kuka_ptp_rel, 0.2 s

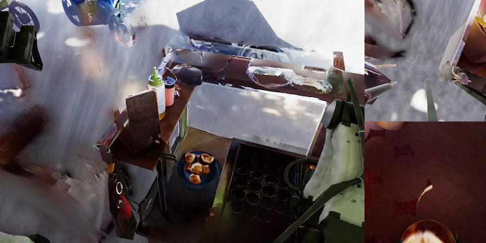R joints -27 171 50 70 32 31, 268 -463 -254, 24 -71 -67, -94 -33 2, 42. L joints 12 76 98 -85 6 12, 269 269 304, 47 0 -88, -2 -100 -1, 92. Camera -130 -11 542, 72 -1 -70, -4 -100 -3

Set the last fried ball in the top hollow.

R: PTP_REL {A1 0.20, A2 -0.92, A3 -0.58, A4 0.20, A5 0.38, A6 -0.02}
R: GRIP(39.6)
